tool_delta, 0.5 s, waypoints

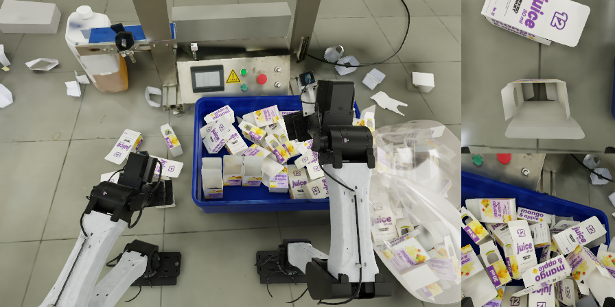R 218 512 404, 12 66 74, 94 -31 12, 94. L -217 704 262, -4 91 40, 99 0 11, 93. Camera 875, 2 87 49, 100 -2 0

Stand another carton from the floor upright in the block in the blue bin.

R500500500500500500501 L492502531501503498501
